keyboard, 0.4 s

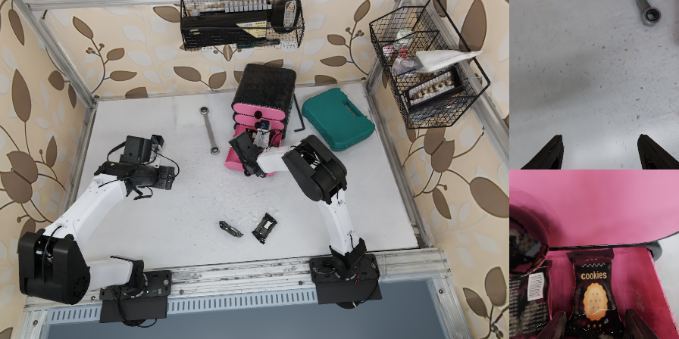R 24 935 639, 24 58 77, 96 -2 -29, 48. L -299 840 467, 9 88 47, 98 0 -19, 64. Camera 969, -1 87 50, 100 1 0

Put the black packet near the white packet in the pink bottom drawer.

R> a3 r27 s19 z6
